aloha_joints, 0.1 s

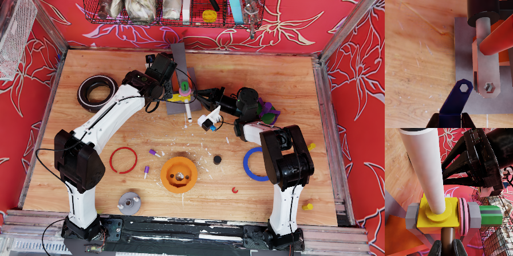R joints 17 125 65 61 -56 -88, 456 -29 147, 32 95 0, 2 -1 100, 14. L joints -29 121 110 -54 -18 -37, 467 111 138, 49 9 -87, 21 -98 2, 20. Camera 24 -38 890, 38 2 -93, 5 -100 -1
[-0.500, 2.113, 1.912, -0.948, -0.313, -0.637, 0.21, 0.293, 2.186, 1.135, 1.064, -0.975, -1.537, 0.15]

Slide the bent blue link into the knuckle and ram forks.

[-0.515, 2.122, 1.912, -0.937, -0.341, -0.658, 0.18, 0.293, 2.186, 1.135, 1.064, -0.975, -1.537, 0.11]
